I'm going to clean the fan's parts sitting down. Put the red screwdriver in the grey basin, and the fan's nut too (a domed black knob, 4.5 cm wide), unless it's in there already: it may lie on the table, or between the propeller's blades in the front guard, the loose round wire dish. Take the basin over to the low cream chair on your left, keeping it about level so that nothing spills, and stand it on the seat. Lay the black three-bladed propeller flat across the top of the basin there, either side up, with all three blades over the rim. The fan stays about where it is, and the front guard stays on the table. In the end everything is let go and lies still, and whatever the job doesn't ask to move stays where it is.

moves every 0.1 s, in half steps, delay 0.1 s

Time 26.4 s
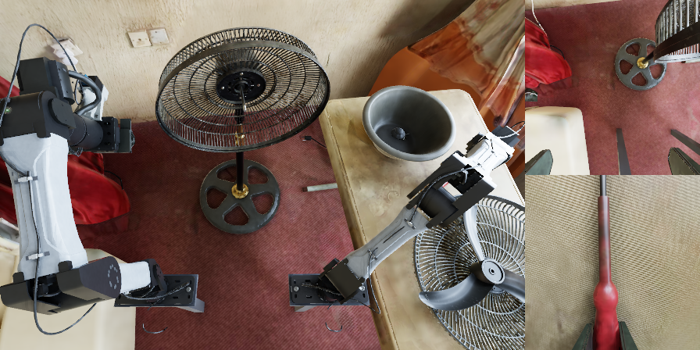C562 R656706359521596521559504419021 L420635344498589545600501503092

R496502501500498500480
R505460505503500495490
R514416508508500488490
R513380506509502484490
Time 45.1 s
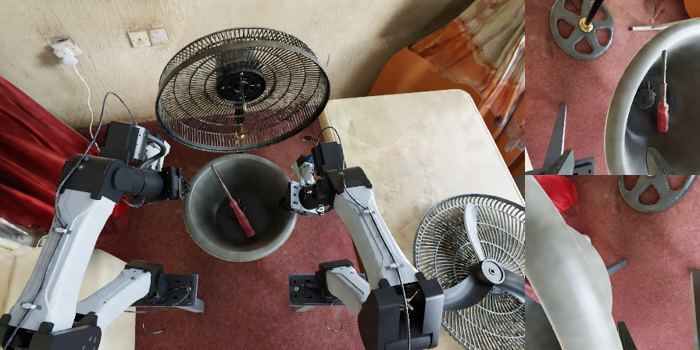C562 R518679324448584514585553501020 L454657324531590529594467501057

R498506500494502501490 L511522496493504493500
R498506500494502501490 L521546490486508488500
R498506500494502501490 L532572486479510481500
R498506500494502501490 L540582487478512475500
R498504500 L538574487480510477500
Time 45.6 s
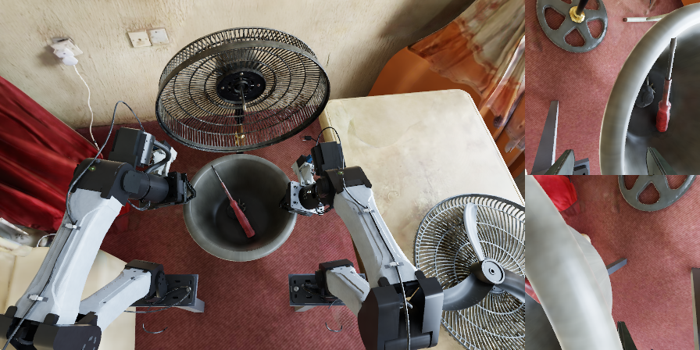C562 R518679324448584513585553500020 L458668323539589522591460500057

L534558488484510478500
L532542495491506483500
L528538497494504487500
L517524495495504493500
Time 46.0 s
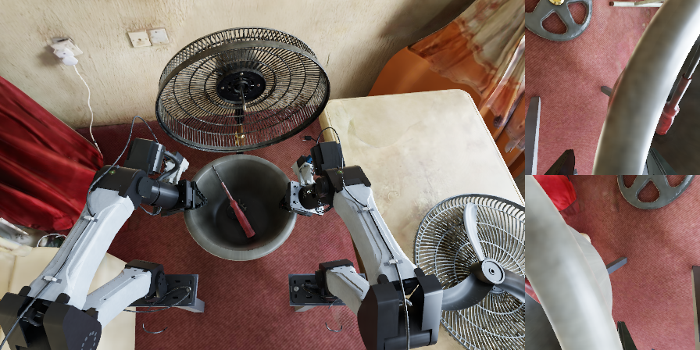C562 R518680324448584512585553499020 L463676323548586516587451498057

L509514494493500497500
L504504499496500499460
L502504500496500499460
L500504500496500499465
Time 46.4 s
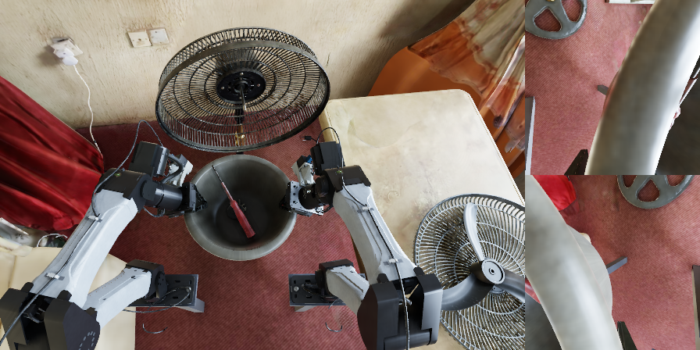C562 R518680324448584512585553499020 L464678322550585515586450500021

L500504500498502500480
L502502500502508502482
L500502500502508502482
L500502500502508502482
L502502500502508502490
L500504500502508502490
L500502500502508502490
L502502500502508502490
L502502500502508502490
R500500500500500500540 L500502500502508502490
R500498500500500500540 L500504500502508502490
